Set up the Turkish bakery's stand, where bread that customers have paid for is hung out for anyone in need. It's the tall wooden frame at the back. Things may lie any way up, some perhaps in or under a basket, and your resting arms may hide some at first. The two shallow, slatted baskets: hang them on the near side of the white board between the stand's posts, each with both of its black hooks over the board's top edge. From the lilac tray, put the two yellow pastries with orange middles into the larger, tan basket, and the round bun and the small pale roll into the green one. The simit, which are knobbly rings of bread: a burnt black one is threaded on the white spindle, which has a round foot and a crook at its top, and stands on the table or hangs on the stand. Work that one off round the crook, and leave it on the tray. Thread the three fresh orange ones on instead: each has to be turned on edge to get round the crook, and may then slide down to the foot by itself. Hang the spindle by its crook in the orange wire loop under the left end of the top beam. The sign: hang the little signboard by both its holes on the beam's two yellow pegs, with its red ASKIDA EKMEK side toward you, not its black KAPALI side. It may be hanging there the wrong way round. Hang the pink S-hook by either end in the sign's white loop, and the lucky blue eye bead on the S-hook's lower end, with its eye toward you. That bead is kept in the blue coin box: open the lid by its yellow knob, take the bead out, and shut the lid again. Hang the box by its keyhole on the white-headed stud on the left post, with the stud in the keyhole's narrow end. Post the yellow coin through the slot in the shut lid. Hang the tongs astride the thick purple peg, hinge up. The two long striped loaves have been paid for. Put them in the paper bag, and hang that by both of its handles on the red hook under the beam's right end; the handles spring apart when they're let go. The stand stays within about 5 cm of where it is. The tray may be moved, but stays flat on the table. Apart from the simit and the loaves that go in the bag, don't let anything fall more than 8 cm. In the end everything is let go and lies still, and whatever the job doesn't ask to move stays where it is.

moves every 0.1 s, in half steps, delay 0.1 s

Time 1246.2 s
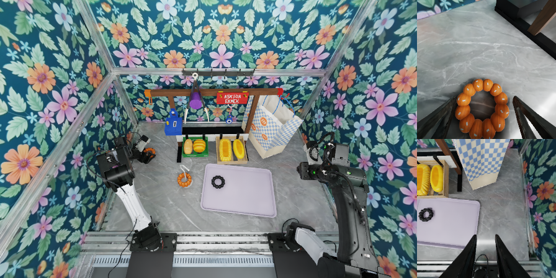C552 R603668337500582557600500500033 L411726396541569559584497445089

L495506504498496507495
L497508503498496507492
L499506503498498507492
L500506500499500504492
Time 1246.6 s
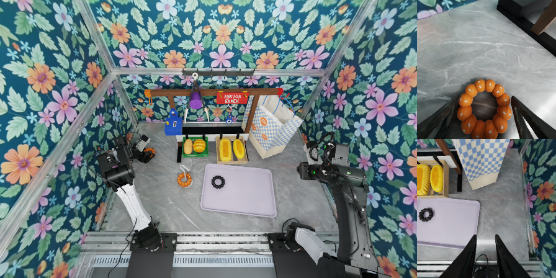C552 R603668337500582557600500500033 L410726397539570559584498446081

L499504498499500503492
L499502496498500501492
L499504496498500501492
L499502496498500501495
